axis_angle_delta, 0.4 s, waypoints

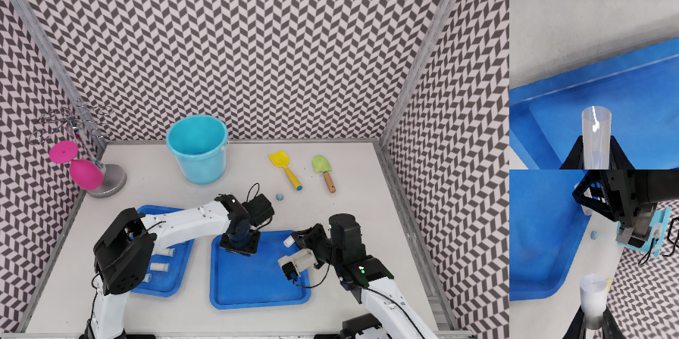R 247 -167 141, 60 57 -56, 41 38 83, 15. L 252 -17 52, 10 -4 -99, -23 -97 1, 22. Camera -124 -63 881, 64 1 -77, 0 -100 -1

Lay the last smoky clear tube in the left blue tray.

right position: 6.2 7.5 0.6; rotation: 0.61 -0.79 0.04 7.6; gripper: 1.3
left position: 2.5 6.4 6.8; rotation: -0.38 0.14 -0.91 30.2; gripper: 1.7
